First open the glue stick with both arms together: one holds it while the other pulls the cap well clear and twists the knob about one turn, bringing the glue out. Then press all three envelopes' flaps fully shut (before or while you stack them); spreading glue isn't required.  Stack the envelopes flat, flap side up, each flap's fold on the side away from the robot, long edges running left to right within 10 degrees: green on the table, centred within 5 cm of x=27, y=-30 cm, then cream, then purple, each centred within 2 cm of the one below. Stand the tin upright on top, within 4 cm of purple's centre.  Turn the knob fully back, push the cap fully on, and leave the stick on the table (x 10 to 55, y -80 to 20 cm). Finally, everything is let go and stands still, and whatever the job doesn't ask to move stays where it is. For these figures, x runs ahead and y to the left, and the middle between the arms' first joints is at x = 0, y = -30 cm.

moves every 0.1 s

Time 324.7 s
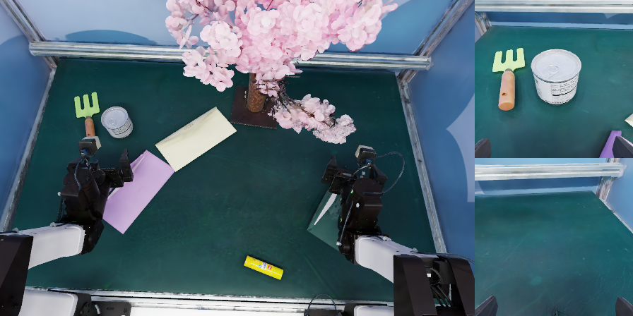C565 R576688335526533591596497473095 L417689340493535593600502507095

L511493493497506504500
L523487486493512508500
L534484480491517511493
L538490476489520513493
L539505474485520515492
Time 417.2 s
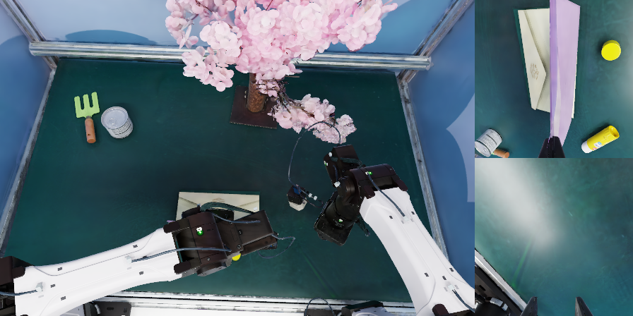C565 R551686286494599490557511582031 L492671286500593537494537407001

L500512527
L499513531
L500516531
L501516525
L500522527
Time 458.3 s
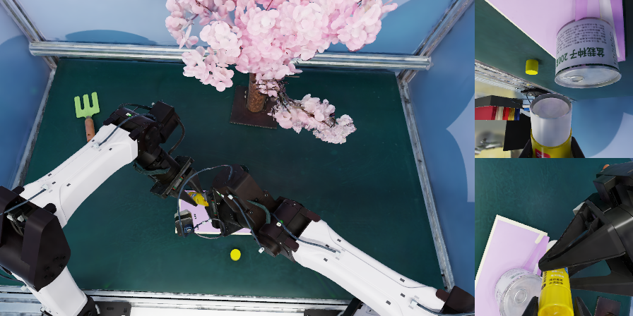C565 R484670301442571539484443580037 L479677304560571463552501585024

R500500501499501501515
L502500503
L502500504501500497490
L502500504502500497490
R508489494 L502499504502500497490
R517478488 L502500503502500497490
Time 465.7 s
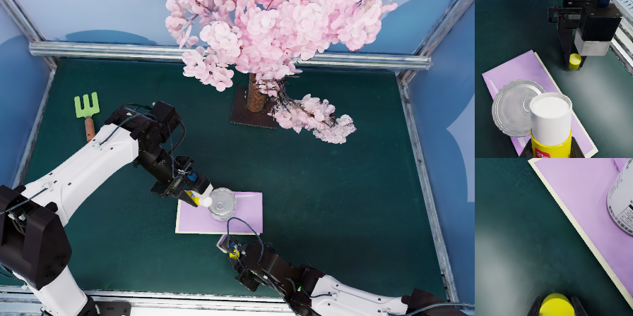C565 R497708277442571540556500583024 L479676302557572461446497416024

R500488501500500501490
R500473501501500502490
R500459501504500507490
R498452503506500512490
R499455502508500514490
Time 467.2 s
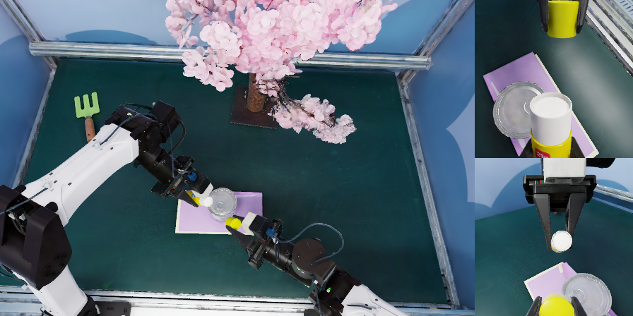C565 R496671289419516557558504581024 L479676302558571460446497416024

R478466517511497514490
R478466516509498512490
R483467513508498510490
R486474511506499508490
R488483509505499506490
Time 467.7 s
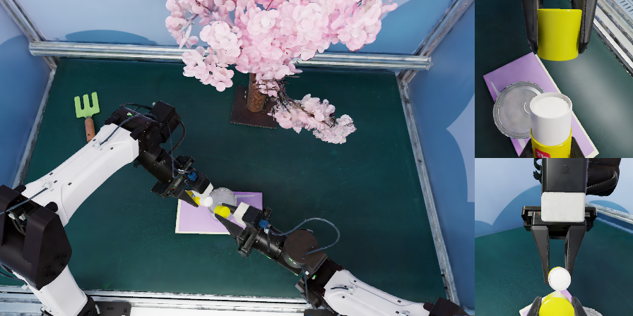C565 R490665294418506556557503582024 L479676302558571460446497416024

R488489509503499504490
R488490508502499503490
R488487508503499504490
R487488507503499504490
R488491507502499503490
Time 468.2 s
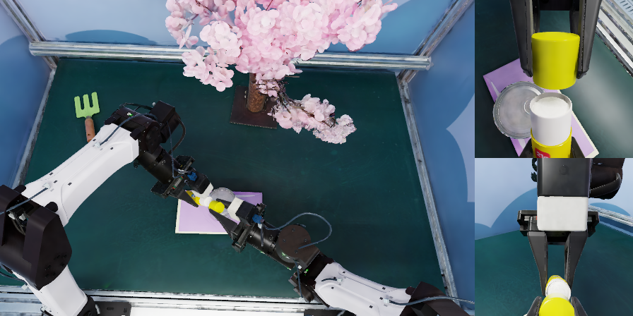C565 R487666297417505556556503583024 L479676302558571460446497416024

R490491505502499503490
R493489504502499503490
R495490503
R495491503
R495491503
R495491503
R495491503
R495491503
R495491503
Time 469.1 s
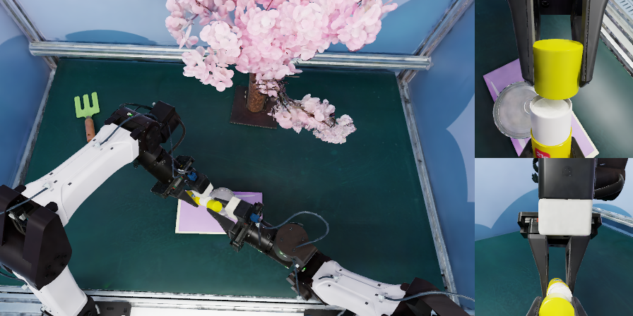C565 R486665297417504556556503583024 L479676302558571460446497416024

R495491503
R496493503
R498497501
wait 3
R500501502
R501503503
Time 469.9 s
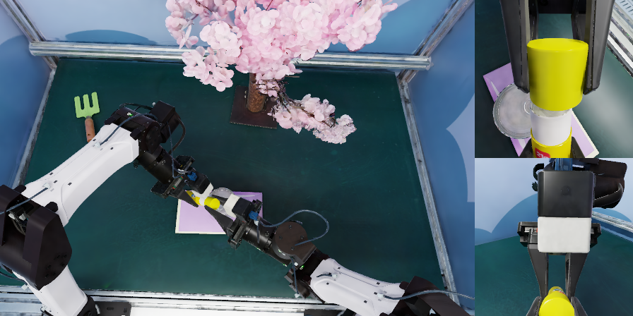C565 R485663298417502555555503583024 L479676302558571460446497416024

R500504504
R499504503
R498503504
R497505504
R496508505
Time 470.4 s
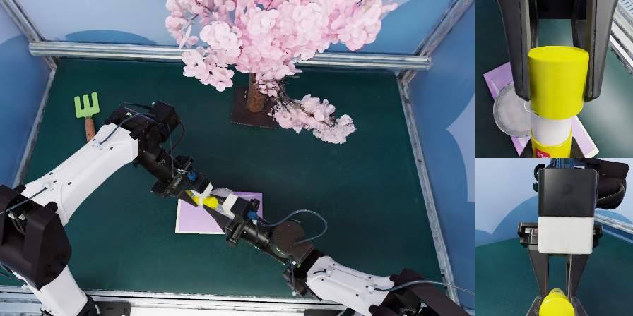C565 R484664299416500555555502584024 L479676302558572461446497416024

R496511505
R495512505 L501499499
R495512505 L503498498
R497511504498501498490 L504496497
R499513503497501497490 L505495496
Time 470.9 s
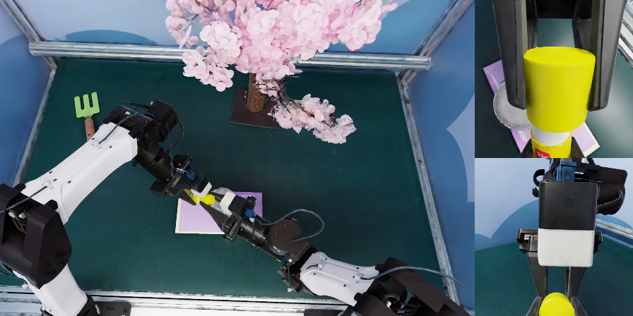C565 R482663300417496555555502584024 L478677303557573462447497415024

R500515502496501496490 L505495496
R500516501496501495490 L505495496
R500516501496501495490 L505495496
R500516501496501495490 L505495496
R500516501496501495490 L505495496
R500516501496501495490 L504495496
R500517501496501495490 L504495496
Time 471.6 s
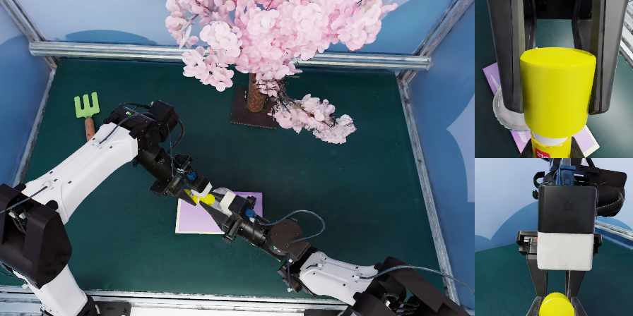C565 R482663300417495555555502583024 L478677303557573462447497416024

R501517501496501495490 L504495497
R500516501496500495490 L504495497
R500517500496500495490 L504495497
R500517500496500495490 L504495497
R500517500496500495490 L504495497
R500517501496500495490 L503495497
R500517500496500495490 L503495497
R504512498496500495490 L503495497
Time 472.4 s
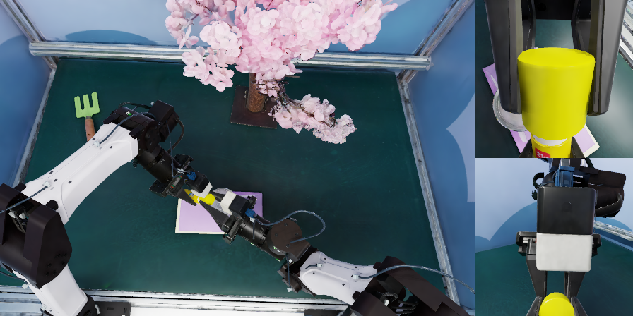C565 R482663300417495555555502583024 L478677303557573462447497416024

R508508496495500494490 L503495497
R512503494496500495490 L503495497
R515499492496500495490 L503496497
R513503493497500496490 L499498500
R509506495497500497490 L496500503
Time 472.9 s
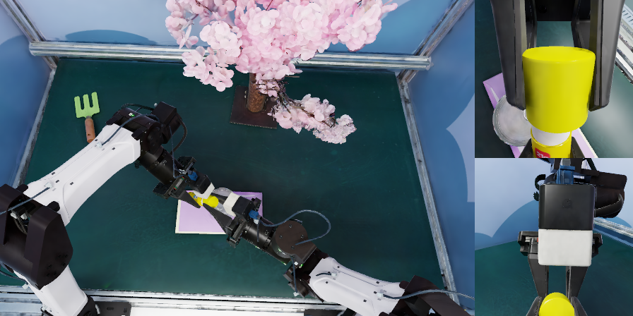C565 R485661298417499555555502583024 L481675301560569459445497416024

R507507498498500498490 L493503504502499503490
R506506499 L493503505502499504490
R506506499 L493503505502499504490
R505506498 L493503505502499504490
R505506498 L493503505503499504490
R505506498 L493503505503499504490
R505506498 L493503505503499504490
R505506498 L493503505503499504490
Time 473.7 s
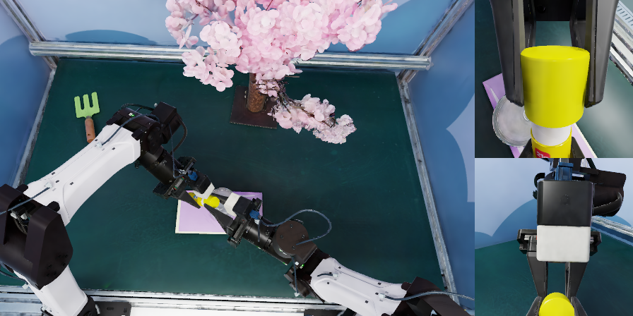C565 R485661298417500555555502583024 L480675301560569459445497416024

R504506498 L493503505503499504490
R503503499 L493503505502499503490
R501497500 L494503504502499503490
R501493499 L495503504502500503490
R501493500 L495503503502500503490
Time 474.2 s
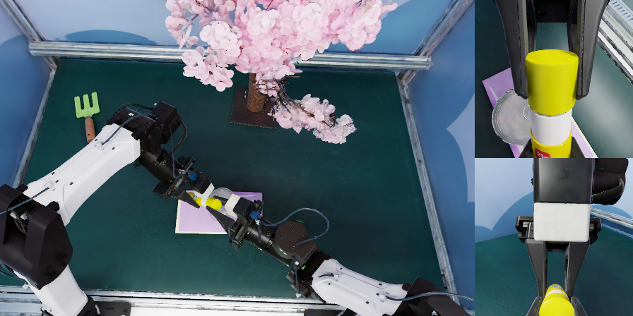C565 R486664298417503555555503583023 L480675301559569459446497416024

R501493500 L495503503502500502490
R501494500 L496503503502500502490
R501494500 L496503503502500502490
R501494500 L496503503502500502490
R500494500 L496503503502500502490
R500494500 L496503503502500502490
R501494500 L496503503502500502490
R501494500 L496503503
R500493500 L497502502
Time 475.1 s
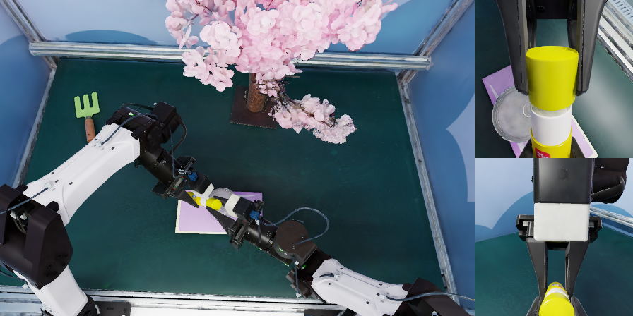C565 R486665298417504555555503583023 L480676302558570459445497416024

R501492500 L498502502
R501492500502501502490 L498501501
R501491500502500502490 L499501501
R501491500502500503490
R500491500503500503490
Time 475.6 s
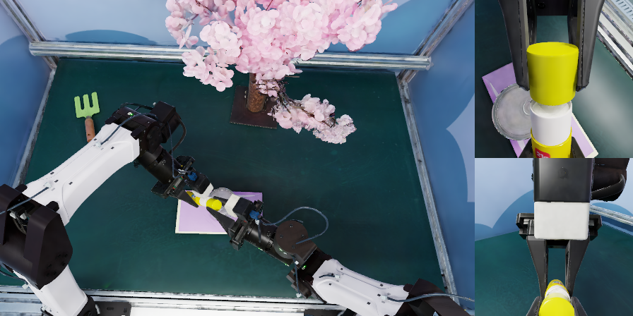C565 R486665298417505555555503583023 L479676302558571460445497416024

R500491500503501503490
R500491500503501503490
R500490501503501503490
R501490502503500503490
R501490502503500503490
R500490502503500503490
R500490502503500503490
R499490501503500503490
R499490501503501503490
R499490501503501503490
R499490501503501503490
R500490502503500503490
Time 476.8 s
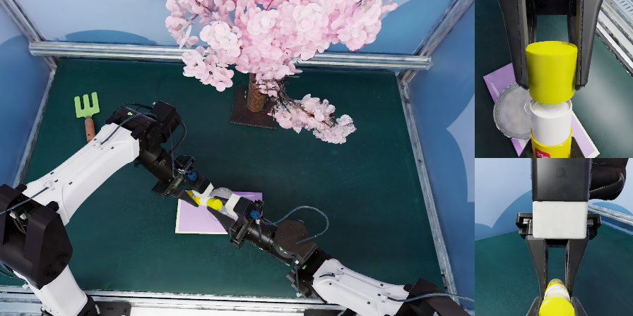C565 R486665298417505555555504583023 L479676302558571460445498416024

R500490502503500503490
R499490501503500503490
R499490501503500503490
R499490501503501503490
R499490501503500503490
R499490501503500503490
R500490502503500503490
R499490501503500503490
R499490501503500503490
R499490501503501503490
R499490501503501503490
R499490501503500503490
R500490502503500503490
R500490502503500503490
R499490501503500503490
R499490501503501503490
R499490501503501503490
R499490501503500503490
R500490502503500503490
R500490502503500503490
R499490501503500503490
R499491501503501503490
R499491501503501503490
R499491501503500503490
R499491502503500503490
R499491501503500503490
R499491501503500503490
R499491501503500503490
R499491501503500503490
R499491501503500503490
R499491501503500503490
R499491501503500503490
R499493501503500502490
R499495501
R499496501
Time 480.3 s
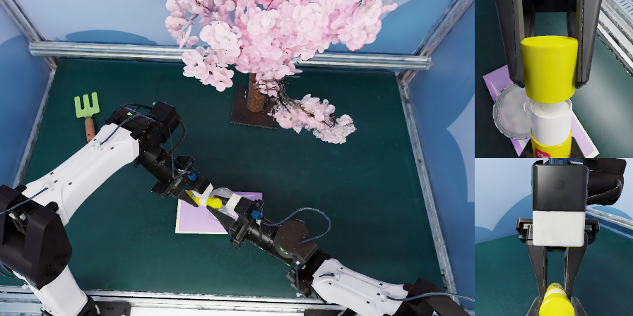C565 R486664298417503555555503583023 L479676302558571460445498416024

R499496501
R499496501
R499496501
R499497501
R499497501
R499497501
R499496500
R499497500
R499497500
R499497501
R500497500
R499497500
R499497500
R498498501
R498500502
R496501503
R496501503
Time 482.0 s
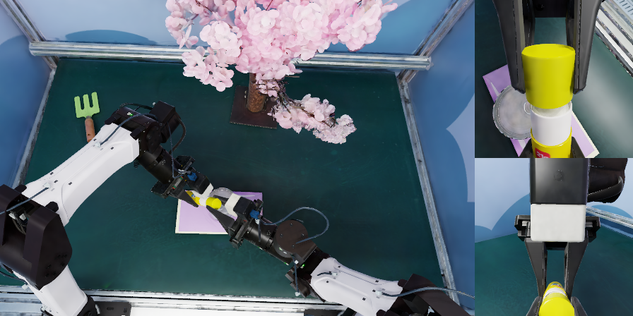C565 R486665298417503555555503583023 L479676302558571460445498416024

R495499503
R494500503
R493502504
R493504505
R494505506
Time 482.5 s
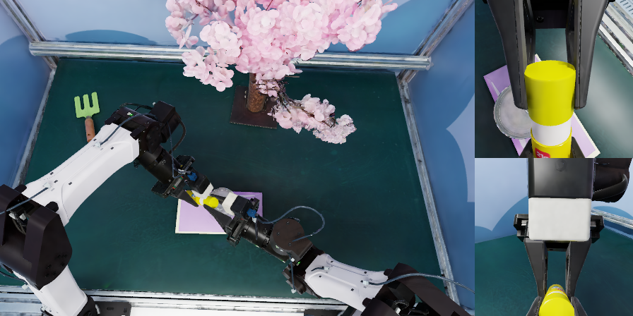C565 R484666299416502554554503584023 L479676302558571460445498416024

R494504505
R496502504
R498501503
R499500503
R499500503
R499500503
R499500503
R499500503
R499500503
R499500503
R499500503
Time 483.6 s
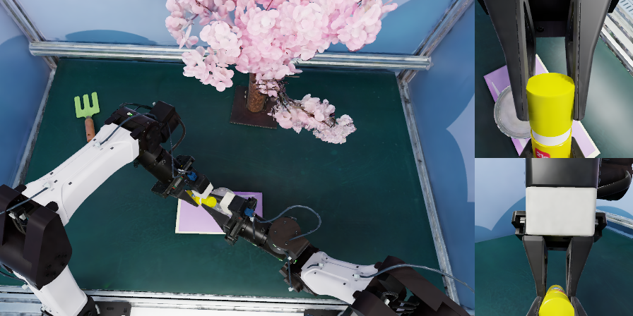C565 R483667300416501554554503584023 L479676302558571460446498416024

R499499503
R499499502
R499499502
R500499503
R500500503
R500500503
R500500503
R500500503
R500500503
R500499503
R500500502
R500499502
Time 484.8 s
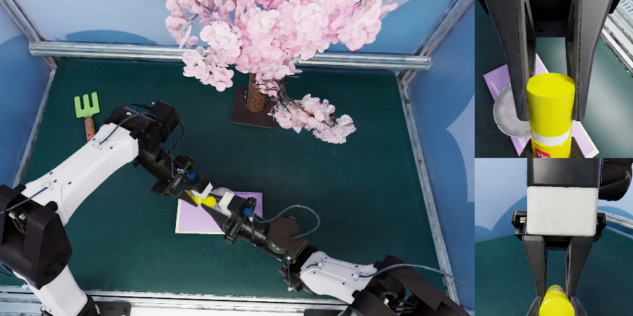C565 R483667300416501554554502584023 L479676302558571460446497416024

R501500502
R501500502
R501500502
R500511501497501497490 L504494498500500498490
R500522501494501494490 L509489495499501495490
R500533500491501491490 L513483493499501492490
R500543499489501488490 L517478491499502490490
R500554499486501485490 L521472489498502488490
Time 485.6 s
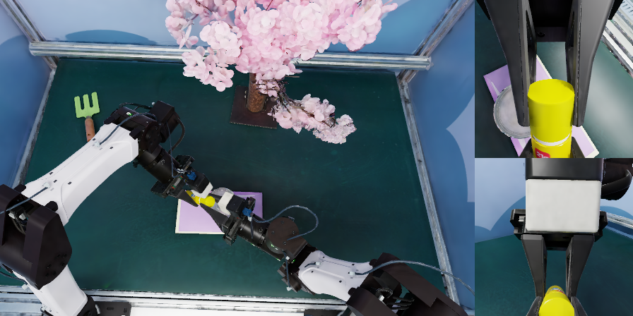C565 R482668300416501554554502584023 L479676302559571460446497416024

R500562498484501482490 L525466487498502485490
R502559497484500482490 L524467487498502485490
R503559496484500482490 L525467487498502485490
R503559495484500482490 L525467486497503485490
R503558495484500482490 L525467486497503485490
R503543496488500487490 L519475489498502489490
R503527497492501491490 L513483493499501493490
R503526497492500491490 L512483493499501493490
R503512498496501496490 L506491496499501497490
R503496498500501500490 L500499499500500500490
R504496499 L500499499
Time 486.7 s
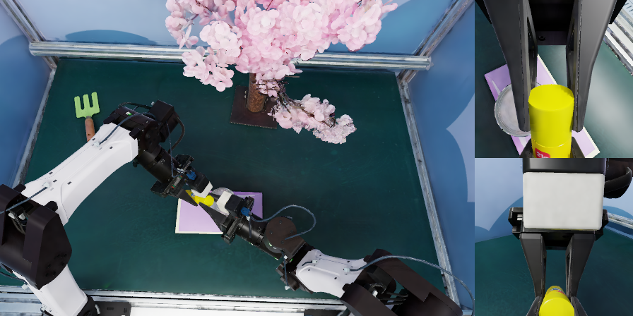C565 R482668301416501555555502584023 L479676302559571461446498416024

R503498499499501500528
R503498499499501500528
R503498498500500500522
R502498497
R501497496
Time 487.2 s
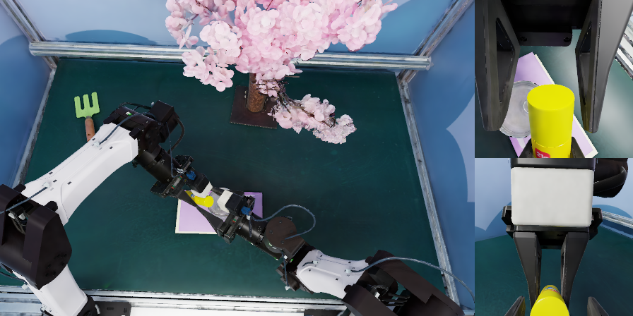C565 R482669302418502556557502582050 L479676302558571460446497416024

R501497496
R515495490
R529493484
R533493481
R535494484 L486504498504500506490
R535500487498496499500 L472508494507500511490
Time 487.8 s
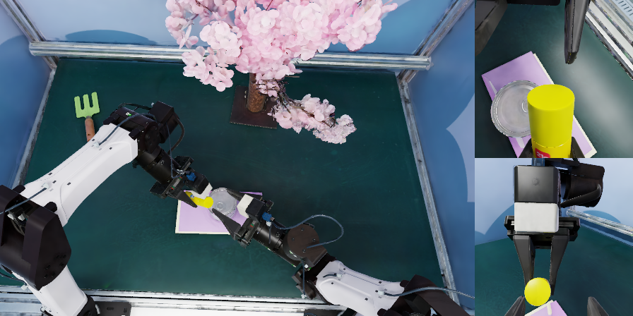C565 R493664299419498559559502581050 L478676301557572460446496416024

R535506489497496498500 L464510492508500513490
R535507490497494498500 L458512493510500515490
R535509492497493498500 L454515495511500517490
R533511493496493497500 L456516495510501517490
R532510491497491498500 L456516496510501517490
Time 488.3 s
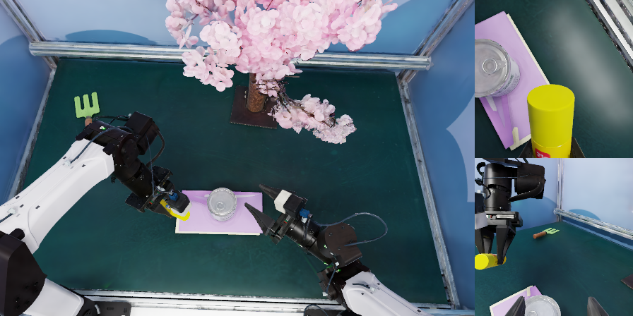C565 R510663302422498562562502578050 L463679296544584469447497415024

R532510490497490498500 L454517497511501518490
R530511490496490498500 L456517496510501517490
R515510485496490499500 L454516497511501518490
R500508481497489499500 L453517497511501519490
R493508481497490499500 L457516498510501518490
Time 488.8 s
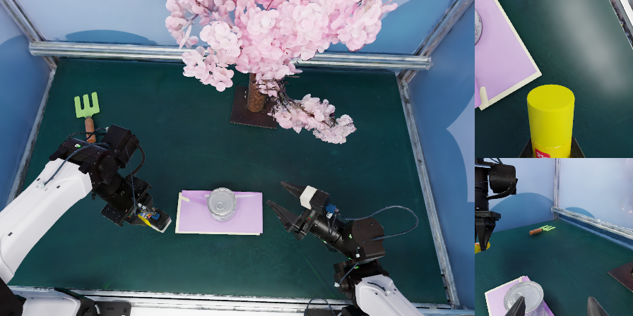C565 R520663303421499561561502579050 L449683293529593479447497415024

R495508485497493499500 L460524499511502520490
R497507487498494500500 L464532501512502521490
R497507488498495500500 L472528503510501517490
R497507489498495500500 L481531508510500515490
R498507489498496500500 L489535512511500514490
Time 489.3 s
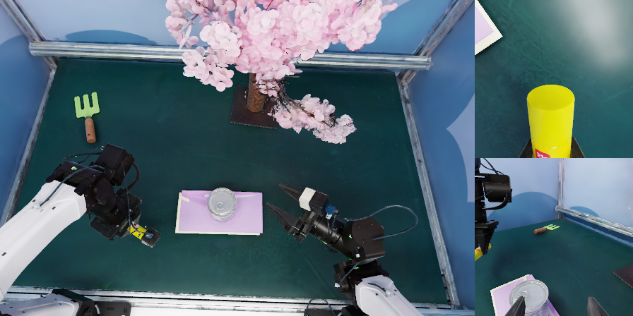C565 R520663302419500559559503581050 L438694290508599489446495416024

R498507490498496500500 L492534510509499512490
R498506490498496500500 L493534512508498510490
R498506490498496500500 L495534515507497507490
R498506490498496500500 L496532512505498506490
R498506490498496500500 L496527510503498504490
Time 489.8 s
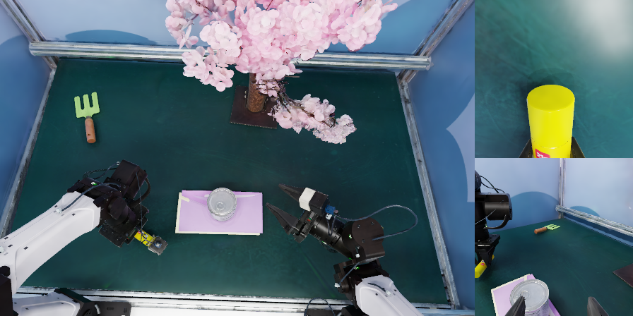C565 R520664302419500558558503581050 L437706290500600495446496416024

R498506490498496500500 L497517510504498503490
R499505492499497500500 L497512509503498503490
R499502494 L496509506502498503522
R499499497 L496508504500499503522
R500498498 L495507502500499503520
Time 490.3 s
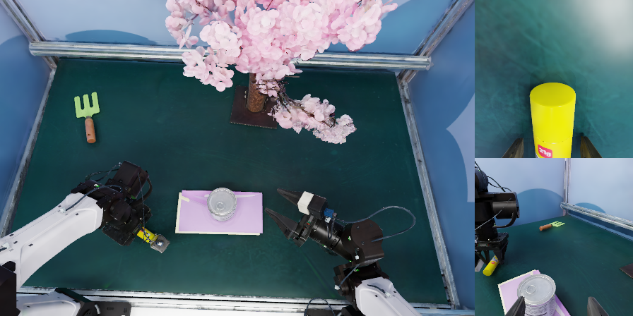C565 R519665300417501556556504583050 L437708292501600499446499416045

R500498499 L495507501499499503500
R500498499 L495507501499499503500
L495507501499499503500
L495492501499499503500
L495479501499499503500
L496472501499499503500
L496467502
